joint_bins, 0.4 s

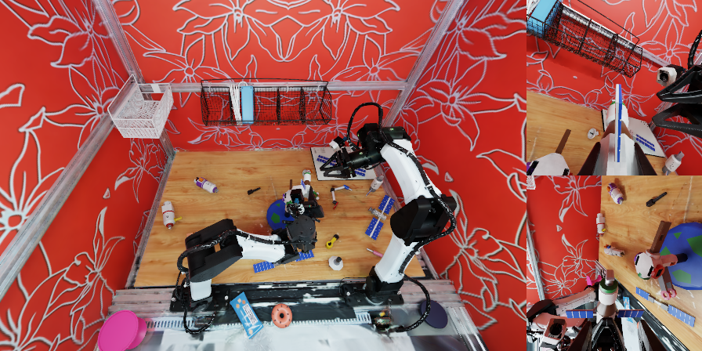R joints 4 105 112 -91 -58 0, 332 -139 303, 1 86 -51, 10 -51 -86, 41. L joints -72 103 56 58 -63 -15, 274 -70 269, 98 -17 9, -19 -89 43, 28. Camera -148 96 863, 64 -2 -77, -3 -100 1

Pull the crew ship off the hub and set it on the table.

128 127 127 131 128 129 109 128 127 128 129 127 128 0
